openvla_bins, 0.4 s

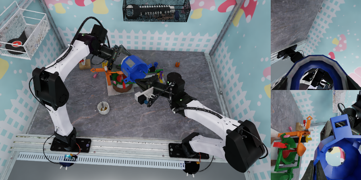R 12 -42 743, -87 -33 37, -2 -73 -69, 5. L -38 -134 764, 90 34 27, 43 -81 -41, 78. Camera 845, 1 -56 -83

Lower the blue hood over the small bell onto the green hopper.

128 127 127 129 127 128 0 128 128 128 128 128 128 103
